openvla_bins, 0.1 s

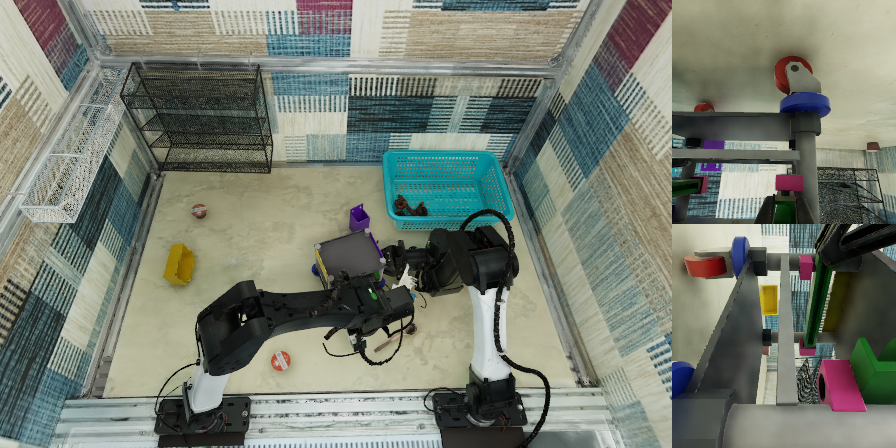R 84 99 1035, -100 5 -5, 1 -58 -82, 6. L 8 159 947, -27 -15 95, -93 28 -22, 11. Camera 982, 1 -57 -82

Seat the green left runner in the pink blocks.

128 128 128 128 128 128 0 128 128 128 128 128 128 0
